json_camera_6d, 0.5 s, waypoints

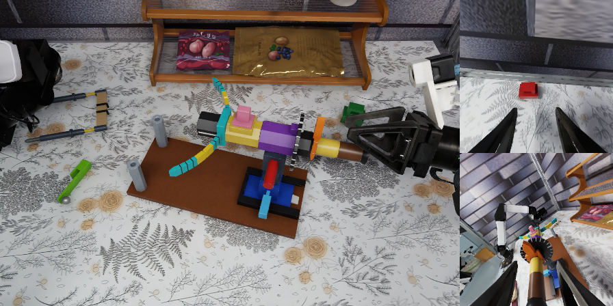R 175 -33 506, -96 -23 15, 23 -34 91, 60. L -475 -40 673, -86 34 38, -9 -84 54, 60. Camera 590, 1 -59 -81
{"right": {"position": [0.175, -0.033, 0.506], "rotation": [0.160, -0.913, -0.375, 0.226, -0.336, 0.914], "gripper": 0.060}, "left": {"position": [-0.475, -0.040, 0.673], "rotation": [-0.499, -0.436, -0.749, -0.086, -0.835, 0.543], "gripper": 0.060}}

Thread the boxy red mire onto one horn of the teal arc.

{"right": {"position": [0.175, -0.033, 0.507], "rotation": [0.161, -0.915, -0.371, 0.226, -0.332, 0.916], "gripper": 0.060}, "left": {"position": [-0.476, -0.028, 0.671], "rotation": [-0.478, -0.488, -0.731, -0.083, -0.803, 0.590], "gripper": 0.061}}
